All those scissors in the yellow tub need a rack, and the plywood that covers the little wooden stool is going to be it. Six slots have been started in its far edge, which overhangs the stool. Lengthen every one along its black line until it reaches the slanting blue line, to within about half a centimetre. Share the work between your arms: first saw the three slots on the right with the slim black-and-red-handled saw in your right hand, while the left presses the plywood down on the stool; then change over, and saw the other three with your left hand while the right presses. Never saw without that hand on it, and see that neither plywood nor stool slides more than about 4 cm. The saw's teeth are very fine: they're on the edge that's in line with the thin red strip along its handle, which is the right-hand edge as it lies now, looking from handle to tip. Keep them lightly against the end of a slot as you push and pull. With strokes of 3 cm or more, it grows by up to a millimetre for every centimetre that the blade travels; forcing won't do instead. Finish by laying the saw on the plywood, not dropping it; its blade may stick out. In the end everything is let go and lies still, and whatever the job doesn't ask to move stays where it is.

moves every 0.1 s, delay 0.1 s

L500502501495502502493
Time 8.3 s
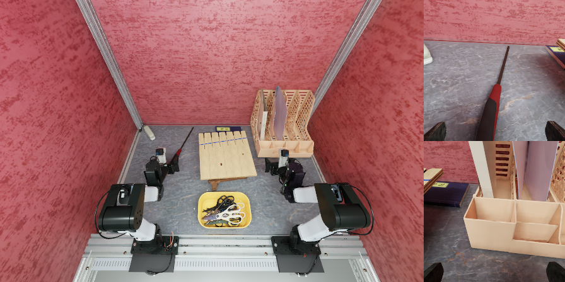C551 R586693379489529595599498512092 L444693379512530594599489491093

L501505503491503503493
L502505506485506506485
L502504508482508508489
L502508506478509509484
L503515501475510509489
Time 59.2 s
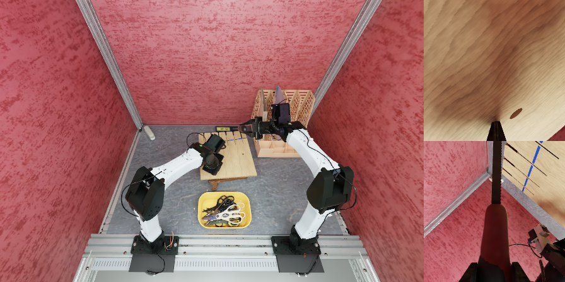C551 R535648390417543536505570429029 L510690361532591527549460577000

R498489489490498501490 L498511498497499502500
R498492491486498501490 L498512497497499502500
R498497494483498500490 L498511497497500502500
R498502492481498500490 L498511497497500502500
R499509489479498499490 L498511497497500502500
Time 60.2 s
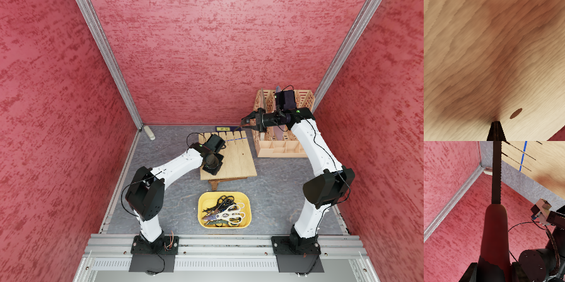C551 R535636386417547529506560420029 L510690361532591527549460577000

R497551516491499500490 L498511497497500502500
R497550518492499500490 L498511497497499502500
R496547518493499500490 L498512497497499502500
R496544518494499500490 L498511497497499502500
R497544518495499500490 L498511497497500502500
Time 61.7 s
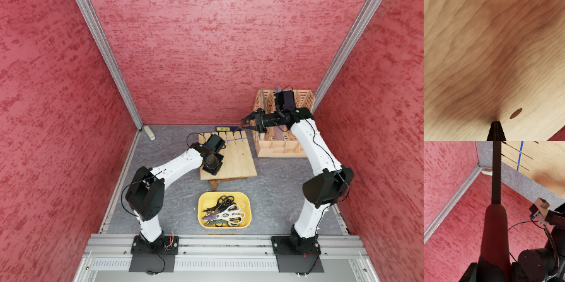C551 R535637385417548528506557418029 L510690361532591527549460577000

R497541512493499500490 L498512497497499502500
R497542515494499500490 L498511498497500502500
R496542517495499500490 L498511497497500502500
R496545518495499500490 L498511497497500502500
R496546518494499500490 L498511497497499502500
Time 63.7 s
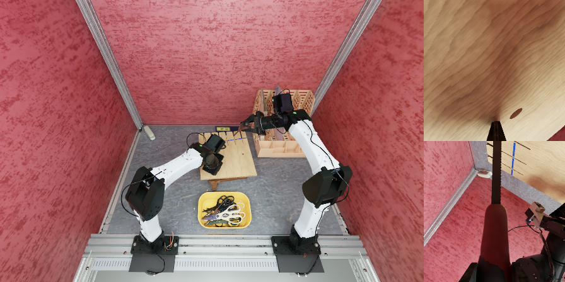C551 R535642386417549526506555417029 L510690361532591527549460577000

R496547517494499500490 L498511497497500502500
R497549517494499500490 L498511497497500502500
R498529507494499500490 L498511497497499502500
R499510497494499500490 L498511497497499502500
R500493488494499500490 L498511497497499502500
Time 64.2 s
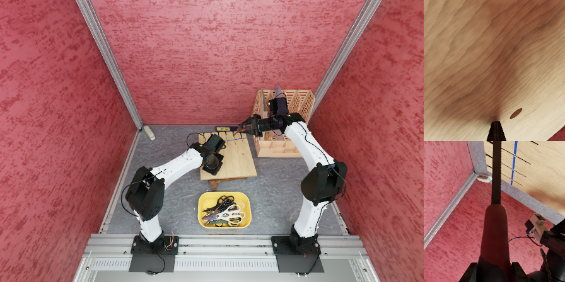C551 R534648389417549526506555417029 L510690361532591527549460577000

R501482482494499500490 L498511497497500502500
R501475478495499500490 L498512497497500502500
R502470474495499500490 L498511497497500502500
R502487481495499500490 L498511498497499502500
R500506490495499500490 L498511497497499502500
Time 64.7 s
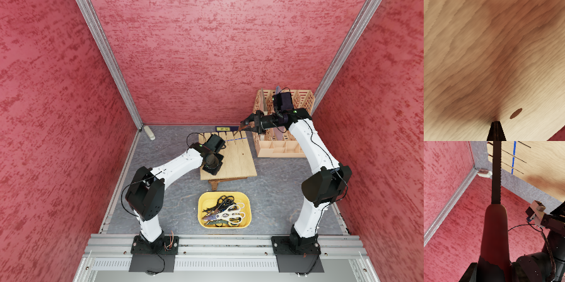C551 R535637384417549526506555417029 L510690361532591527549460577000

R499525498494499500490 L498511497497499502500
R498536504493499500490 L498511497497500502500
R498537508495499500490 L498512497497500502500
R498536508495500500490 L498511497497500502500
R498537509495500500490 L498511498497499502500
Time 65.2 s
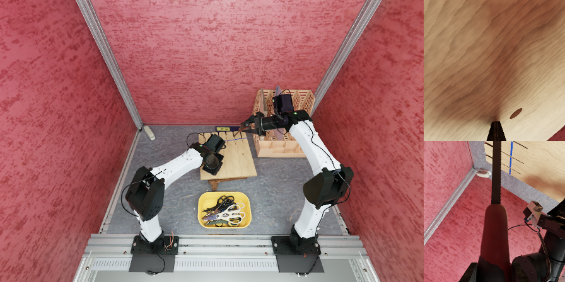C551 R535642385417549525507554416029 L510690361532591527549460577000

R498538510495500500490 L498512497497499502500
R499532508494500500490 L498511497497499502500
R498532508494499500490 L498511497497500502500
R498534509493499500490 L498512497497500502500
R498538510493499500490 L498511497497500502500
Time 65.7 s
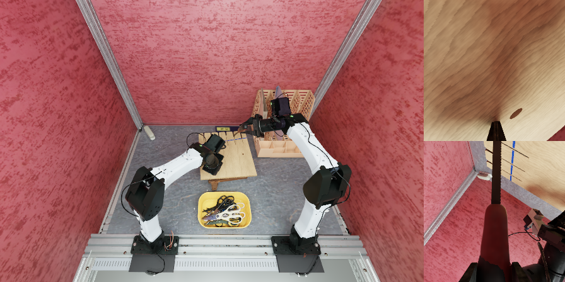C551 R534646387417548527506556418029 L510690361532591527549460577000

R498538509492499500490 L498511497497499502500
R497534509492499500490 L498511498497499502500
R498529510493499500490 L498511497497499502500
R498526511493499500490 L498511497497500502500
R498520512495499500490 L498511497497500502500
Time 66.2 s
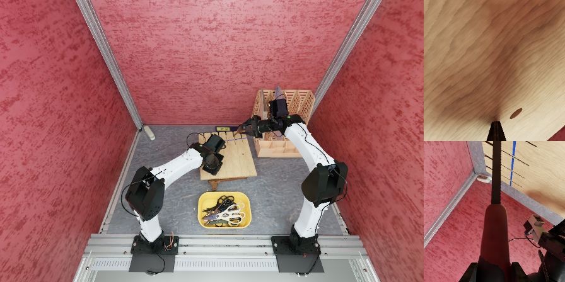C551 R534650389417549526506555417029 L510690361532591527549460577000

R498514512497499500490 L498511497497500502500
R498513509497499500490 L498511497497499502500
R499515507497499500490 L498511497497499502500
R499518505496499500490 L498511498497499502500
R499520505495499500490 L498511497497500502500
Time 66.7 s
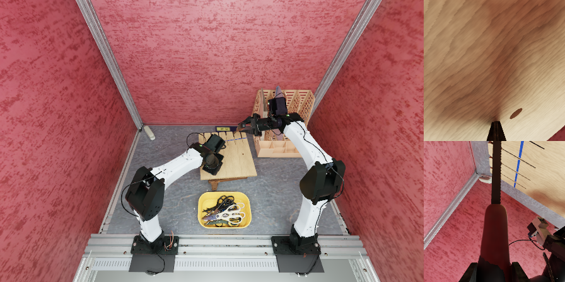C551 R534649392417548527506556418029 L510690361532591527549460577000

R499520505495499500490 L498512497497500502500
R499520505495499500490 L498511497497500502500
R499517504495499500490 L498511498497499502500
R500511502497499501490 L498511498497499502500
R500503499 L498511497497499502500
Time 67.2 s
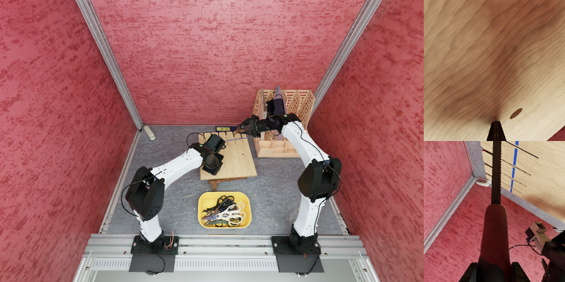C551 R533654393417550525507553416029 L510690361532591527549460577000

R500499498 L498512497497500502500
R499499498 L498511497497500502500
R499500498 L498511497497500502500
R499500498 L498511498497499502500
R499500498 L498511497497499502500
R499500498 L498511497497499502500
R499499498 L498511497497500502500
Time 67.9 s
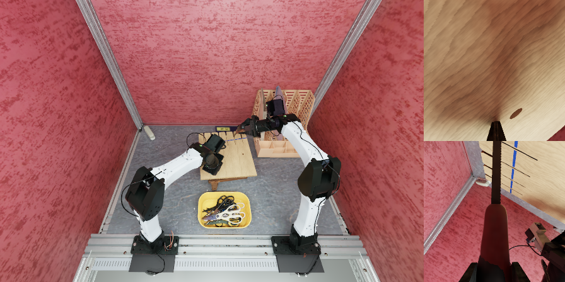C551 R534654393417549525506553415029 L510690361532591527549460577000

R499499498 L498511498497500502500
R499499498 L498512497497500502500
R500499498 L498511497497499502500
R500499498 L498511497497499502500
R500498498 L498511498497499502500
R500498498 L498512497497500502500
R500498499 L498511497497500502500
R500498499 L498511497497500502500
R501490494 L498512497497499502500
R502481489 L498511497497499502500
R502472484 L498511497497499502500
R502464481 L498511497497500502500
R502460480 L498511498497500502500
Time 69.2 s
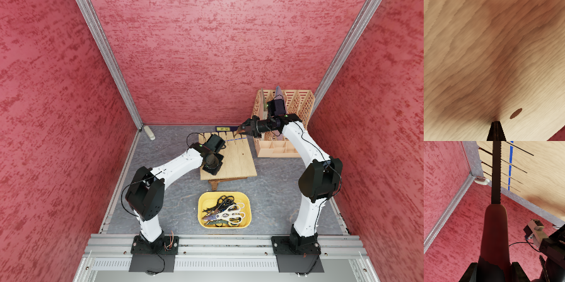C551 R534652391416549524507552415029 L510690361532591527549460577000

R502462479 L498511497497500502500
R502467480500501499490 L498511497497499502500
R501471481499501499490 L498512497497499502500
R500487490 L498511497497499502500
R499501497498501498490 L498511497497500502500
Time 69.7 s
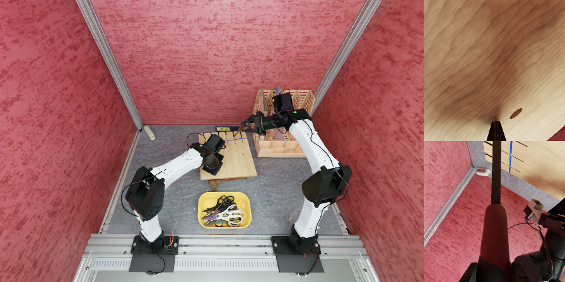C551 R535641385416548524506552415029 L510690361532591527549460577000

R498513504 L498511497497500502500
R498521508 L498511497497500502500
R497527511 L498511497497499502500
R497529514 L498511497497499502500
R497531515498501498490 L498512497497499502500
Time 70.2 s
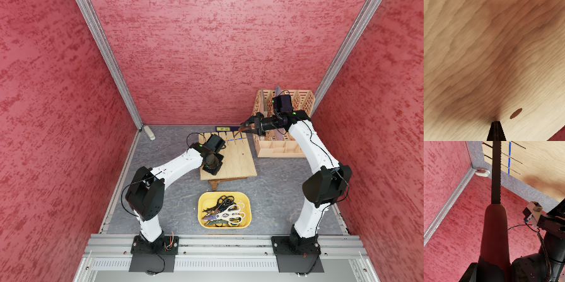C551 R535644385416548524506552415029 L510690361532591527549460577000

R497533517498501498490 L498511497497500502500
R497536519497501498490 L498511497497500502500
R498538519497501498490 L498511497497500502500
R499519510497501498490 L498512497497499502500
R500499500 L498511497497499502500
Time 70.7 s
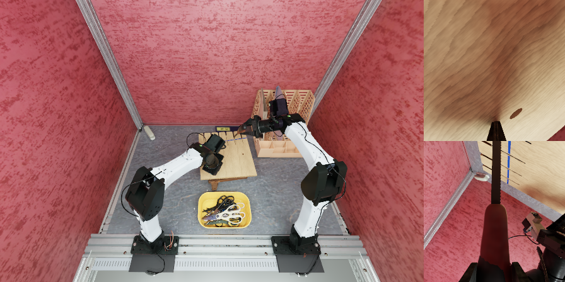C551 R534651389416549524507553415029 L510690361532591527549460577000

R501483491497501498490 L498511497497499502500
R501472485498501498490 L498511497497500502500
R502466480 L498511497497500502500
R502461477 L498511497497500502500
R501476483 L498511497497499502500
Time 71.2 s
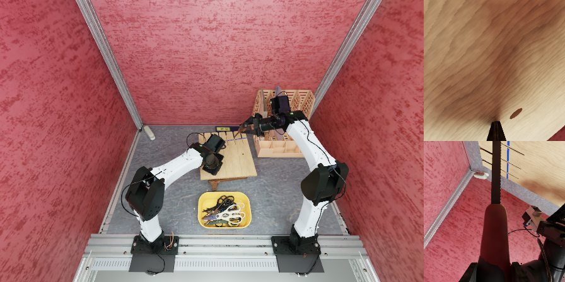C551 R535644386416549523507551414029 L510690361532591527549460577000

R500494491 L498511497497499502500
R499512500 L498511497497499502500
R498523507 L498511497497500502500
R498526510 L498511497497500502500
R497525512 L498511497497500502500
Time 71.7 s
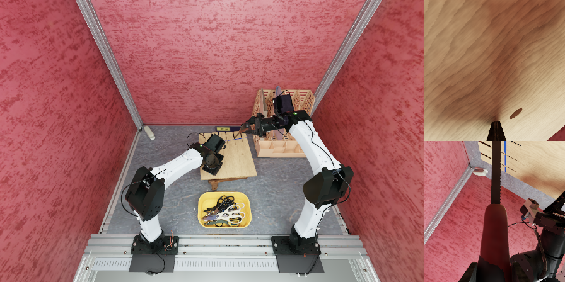C551 R535644384416549523507551414029 L510690361532591527549460577000

R498526513 L498511497497499502500
R498528515 L498511497497499502500
R498524513 L498511497497499502500
R498525514498501498490 L498511497497500502500
R498526515497501498490 L498511498497500502500
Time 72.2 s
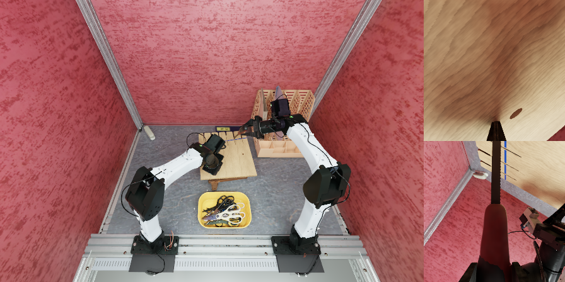C551 R535648386416548523507553415029 L510690361532591527549460577000

R498528515497501498490 L498511498497500502500
R499526513497501498490 L498511497497499502500
R499521513498501498490 L498511497497499502500
R499515515 L498511498497499502500
R499513515 L498511497497500502500
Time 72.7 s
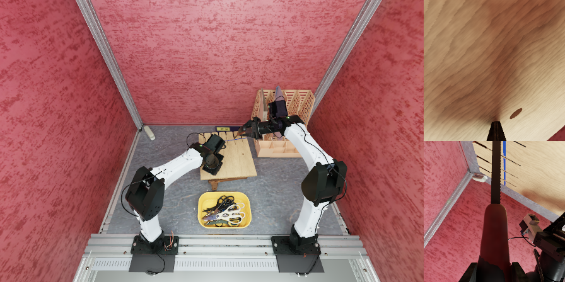C551 R534652388416549523507552415029 L510690361532591527549460577000

R499508516501501499490 L498511497498500502500
R499502516 L498511497497500502500
R500500514503501499490 L498512498497499502500
R499501513503501499490 L498511497497499502500
R499503511 L498511497497499502500
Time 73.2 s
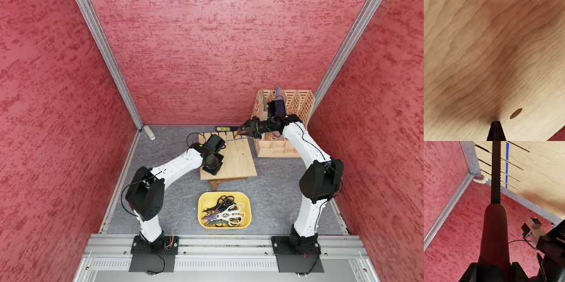C551 R534653390416549522507551414029 L510690361532591527549460577000

R499503511 L498511497497500502500
R500503511 L498511498497500502500
R500503511 L498511498497500502500
R500503510 L498511497497499502500
R500502507 L498511497497499502500
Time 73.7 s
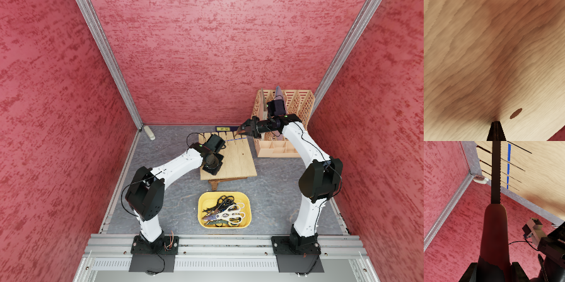C551 R534654392416549523507552415029 L510690361532591527549460577000

R500501505 L498511498497499502500
R501500503 L498511497497500502500
L498511497497500502500
L498511497497500502500
L498511497497499502500
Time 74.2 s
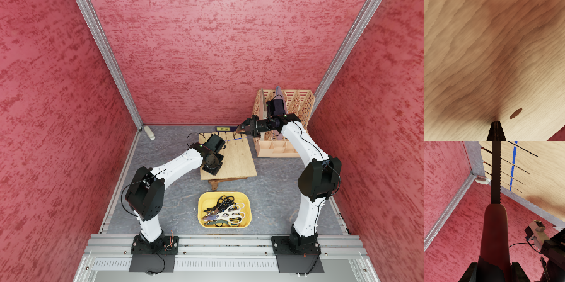C551 R533654393416549524507553416029 L510690361532591527549460577000

L498511497497499502500
R501493493 L498511497497499502500
R501484486498500500490 L498512497497500502500
R502475480 L498511497497500502500
R503466474497500500490 L498511497497500502500
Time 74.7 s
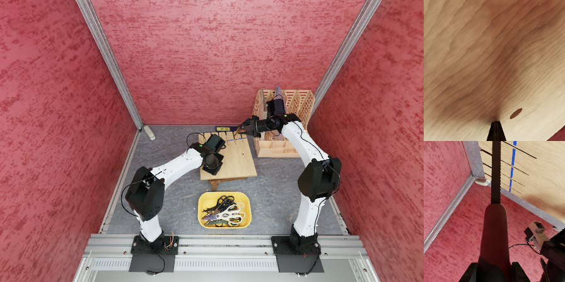C551 R534653392417550524507552415029 L510690361532591527549460577000

R503460469 L498511497497499502500
R504456465 L498511497497499502500
R503458464 L498511497497499502500
R503463465 L498511497497500502500
R501481475 L498511497497500502500
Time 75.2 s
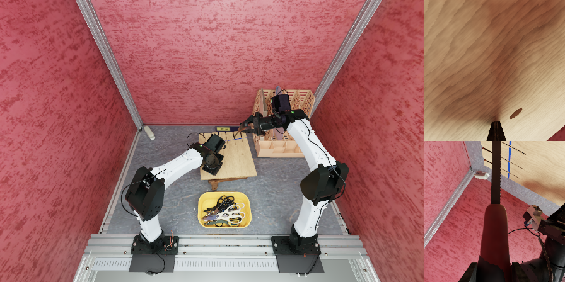C551 R535643386417550523507552415029 L510690361532591527549460577000

R500497485 L498511497497500502500
R499510494 L498512497497499502500
R498518498497501500490 L498512497497499502500
R498519502 L498511498497499502500
R498518504 L498512497497500502500
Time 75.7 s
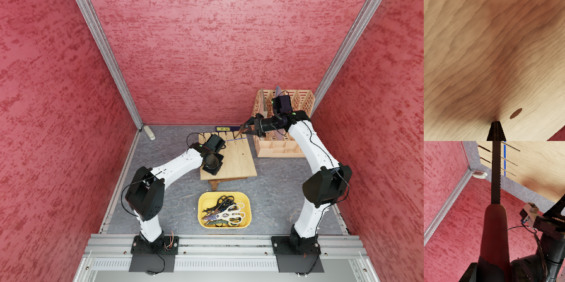C551 R535645384417550523507551414029 L510690361532591527549460577000

R498520506 L498511497497500502500
R498522508 L498511497497500502500
R498524509 L498511497497499502500
R498525509 L498511497497499502500
R499524507 L498511498497499502500
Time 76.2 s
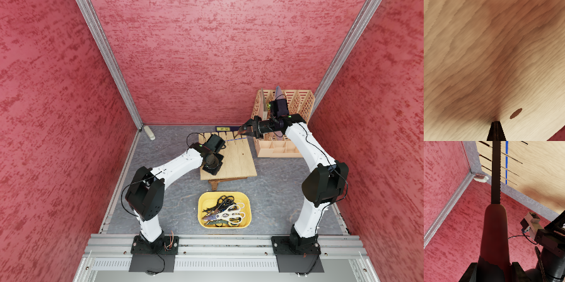C551 R534652388417550524507552415029 L510690361532591527549460577000

R499516507 L498511498497500502500
R499510507 L498511497497500502500
R499506507 L498511497497500502500
R499501505 L498511497497499502500
R499495505501500501490 L498511497497499502500
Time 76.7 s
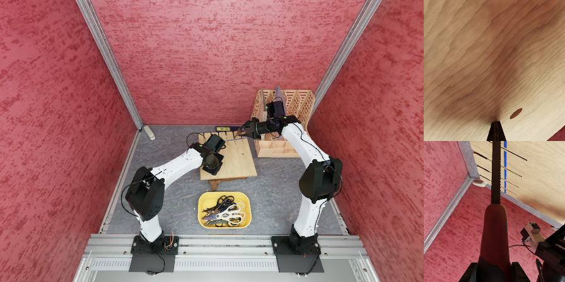C551 R534656392417550523507551414029 L510690361532591527549460577000

R499492504502500501490 L498511497497499502500
R500494503 L498512498497500502500
R500497501 L498511497497500502500
L498511497497500502500
L498511497497499502500
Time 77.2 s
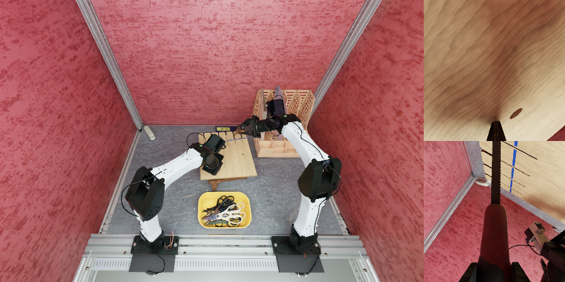C551 R534654393417550525507553416029 L510690361532591527549460577000

L498511497497499502500
L498511497497499502500
L498511497497500502500
L498511497497500502500
L498511497497500502500
L498511497497499502500
L498512497497499502500
L498511497497499502500
L498511497497500502500
R500491492 L498511497497500502500
R500482486498500500490 L498511497497500502500
R501474479 L498511497497499502500
R501466474498500500490 L498511497497499502500
R503462470 L498512497497499502500
R503457467 L498511497497500502500
R503457466 L498511497497500502500
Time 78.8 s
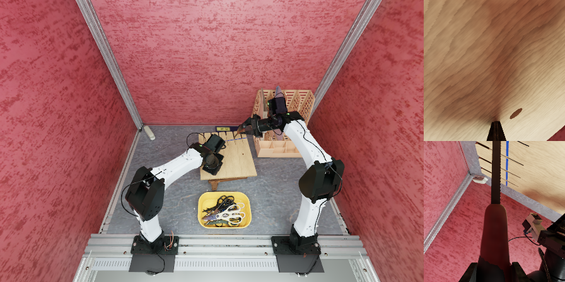C551 R535648388417551523507550414029 L510690361532591527549460577000

R502461467 L498512497497500502500
R501480477 L498511497497499502500
R499497487 L498511497497499502500
R498511496 L498512497497499502500
R498519501 L498512497497500502500
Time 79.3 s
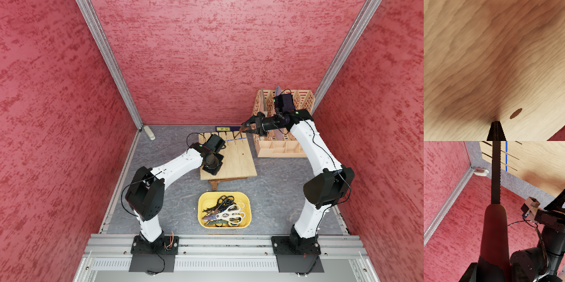C551 R535642383416550523506551414029 L510690361532591527549460577000

R497519504 L498512497497500502500
R497520506 L498511497497500502500
R497522508 L498512497497499502500
R498525510 L499511497497499502500
R497528511 L498511497497499502500
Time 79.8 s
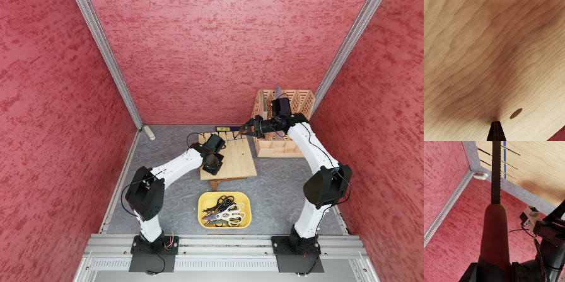C551 R535648386416549524506552415029 L510690361532591527549460577000

R498528511 L498511497497500502500
R498524508 L498511497497500502500
R499516508 L498511497497500502500
R499511508 L498511497497499502500
R499507509 L498511498497499502500
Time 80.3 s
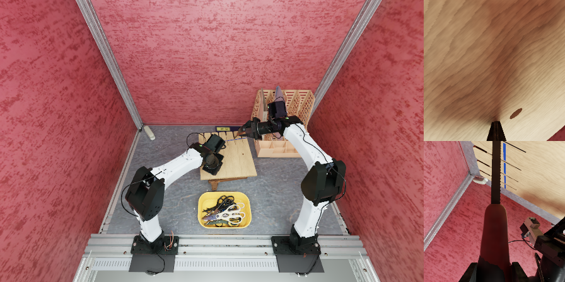C551 R534655389416550523507551414029 L510690361532591527549460577000

R498503508 L498511497497499502500
R498497507502500500490 L498511497497500502500
R499493506503500500490 L498511497497500502500
R499494505 L498511497497500502500
R499496503 L498512497497499502500
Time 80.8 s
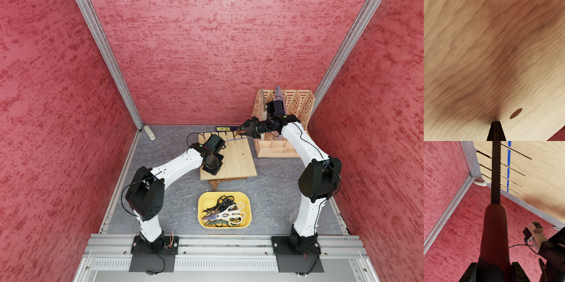C551 R534654393416549524506552415029 L510690361532591527549460577000

L498511497497499502500
L498512497497499502500
L498511497497500502500
L498511497497500502500
L498511497497500502500
L498511497497499502500
L498512497497499502500
L498511497497499502500
L498511497497500502500
L498511497497500502500
L498512497497500502500
R501484492506500500490 L498511497497499502500
R502469485511500501490 L498511497497499502500
R502472487516500501490 L498512497497499502500
R502477491520500501490 L498511497497500502500
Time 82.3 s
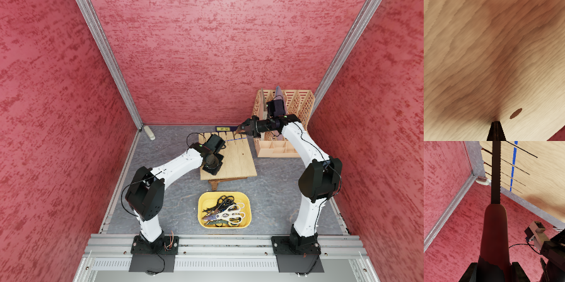C551 R534652391416548526506556417029 L510690361532591527549460577000

R497490502521501501490 L498511498497500502500
R493503512520501501490 L498512497497500502500
R485502514513501500490 L498511497497499502500
R480494511509501500490 L498511497497499502500
R478490509505501500490 L498511497497499502500
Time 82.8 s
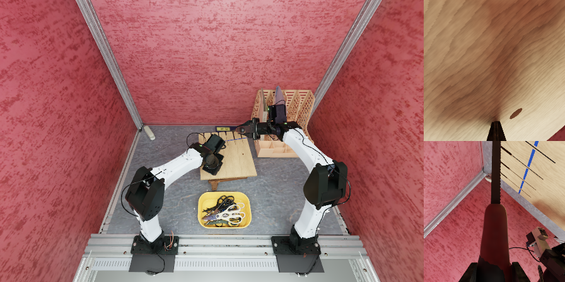C551 R532653392415542532506568427029 L510690361532591527549460577000

R481493509 L498511497497500502500
R487496509499503500490 L498511497497500502500
R490497508498503499490 L498511497497500502500
R493497506499503499490 L498511497497499502500
R493497502497503499490 L498512497497499502500
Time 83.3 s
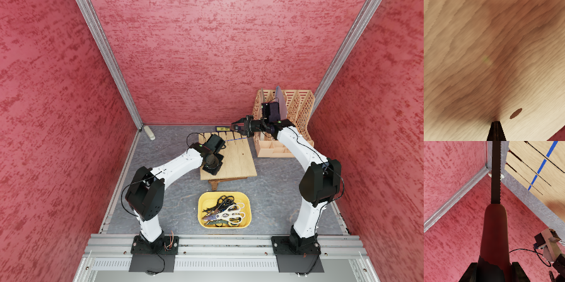C551 R525650395415541533507570429029 L510690361532591527549460577000

R493498498495503499490 L498511497497499502500
R492497497494502499490 L498511497497500502500
R494498498495502499490 L498511497497500502500
R497501499495502499490 L498511497497500502500
R499503499496503498490 L498512497497499502500
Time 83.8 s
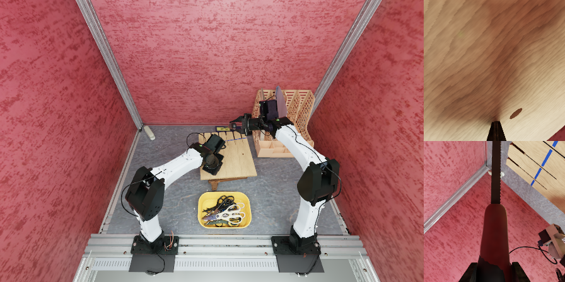C551 R523648394415542531507568427029 L510690361532591527549460577000

R499504500497503498490 L498512497497499502500
R499502500498502499490 L498511497497499502500
R498501500 L498512497497500502500
L498511497497500502500
L498511497497500502500
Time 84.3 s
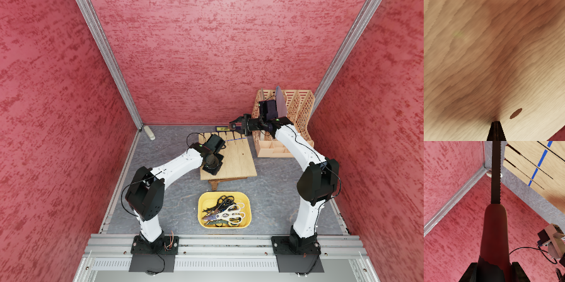C551 R523649394415543531506566425029 L510690361532591527549460577000

L498511497497499502500
L498512497497499502500
L498511497497499502500
L498512497497500502500
L498512497497500502500
L498512497497500502500
R500498498499500500490 L498511497497499502500
R500497495498500500490 L498511497497499502500
R500493493496499500490 L498512497497499502500
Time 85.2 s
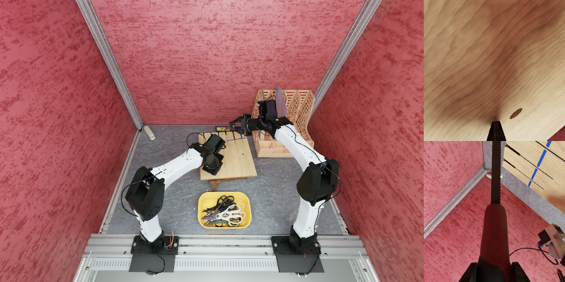C551 R523649394416544532506565425029 L510690361532591527549460577000

R500490491494499500490 L498511498497500502500
R500486490493499500490 L498511498497500502500
R500488489491499500490 L498511497497500502500
R500490489487499499490 L498511497497499502500
R499492489484499499490 L498512497497499502500
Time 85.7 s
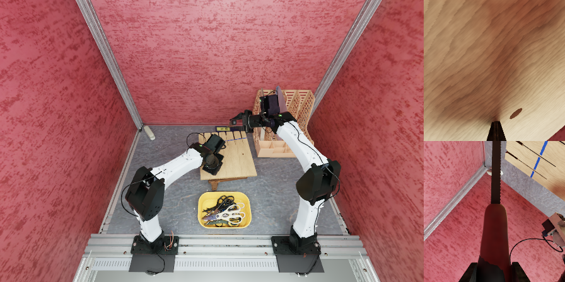C551 R523642393416545530505562422029 L510690361532591527549460577000

R500491484484498499490 L498512497497499502500
R501491477485498499490 L498511497497500502500
R501504480487498499490 L498511497497500502500
R500516487490498500490 L498511497497500502500
R499527496492498500490 L498511497497499502500
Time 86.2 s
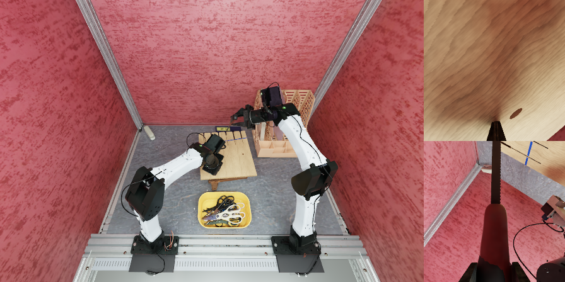C551 R523637390417549526506555416029 L510690361532591527549460577000

R499532500493499500490 L498512497497499502500
R499526504497499501490 L498511497497499502500
R499524506 L498511497497500502500
R500523506 L498511497497500502500
R500524507 L498512497497500502500
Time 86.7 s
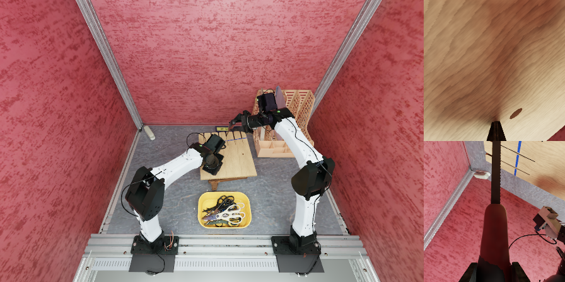C551 R523647391417551523507550414029 L510690361532591527549460577000

R500526508 L498512497497499502500
R500527508 L498511497497499502500
R501510500 L498512497497499502500
R502492492 L498511497497500502500
R503477484 L498511498497500502500
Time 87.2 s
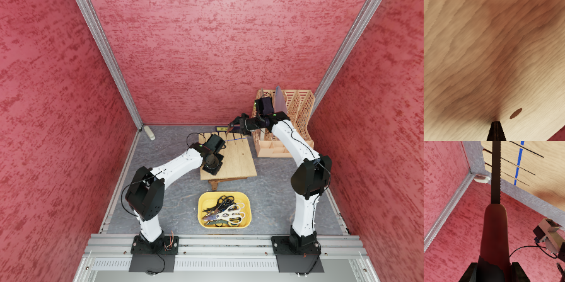C551 R522653394417551523507551414029 L510690361532591527549460577000

R504465478 L498512497497500502500
R505458474 L498512497497499502500
R505454470 L498511497497499502500
R504470475 L498511497497499502500
R503488481 L498511497497500502500
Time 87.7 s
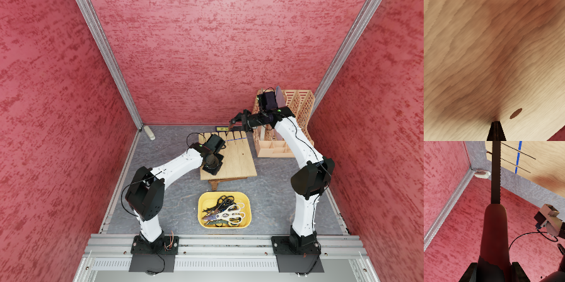C551 R523643390417551523507550413029 L510690361532591527549460577000

R502504489 L498512497497500502500
R500515496 L498511497497500502500
R500518500 L498511497497499502500
R500518501 L498511497497499502500
R501518502 L498512497497499502500
